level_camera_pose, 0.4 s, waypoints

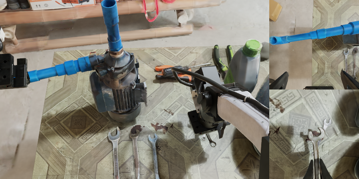R 209 714 410, 11 96 27, 96 -17 22, 10. L -293 478 391, -1 90 43, 100 -3 8, 92. Camera 774, 0 79 61, 100 0 0
R552678352511596527596483522010 L427620348499590543600497508092

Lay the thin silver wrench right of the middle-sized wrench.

R541681339507597525599490511000
